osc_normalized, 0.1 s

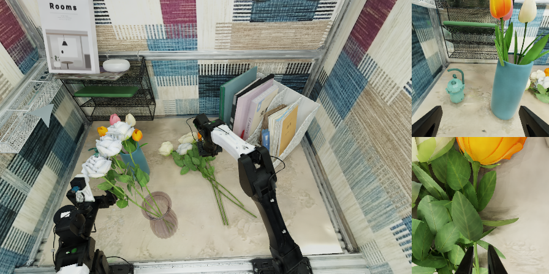R 466 -72 49, 23 3 -97, 17 -98 1, 19. L 265 324 197, 100 1 -10, 1 -100 1, 92. Camera -109 -34 886, 63 -3 -78, -4 -100 0

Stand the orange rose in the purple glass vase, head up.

[0.002, -0.001, -0.019, 0.002, -0.007, 0.000, 0.58, 0.000, 0.000, 0.000, 0.000, 0.000, 0.000, -1.00]
